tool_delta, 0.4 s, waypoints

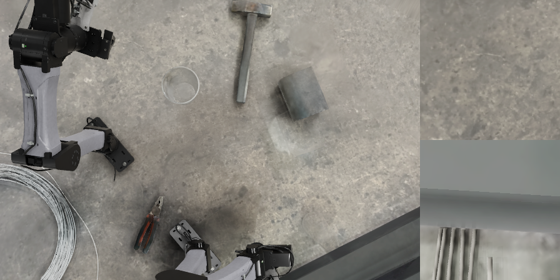R 187 1095 -383, 29 78 -56, -87 -3 -49, 2. L -299 823 313, 15 89 43, 94 0 -33, 92. Camera 1134, 0 100 5, 100 0 0

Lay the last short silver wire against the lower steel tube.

R498495516504497496498 L501500500500500500500
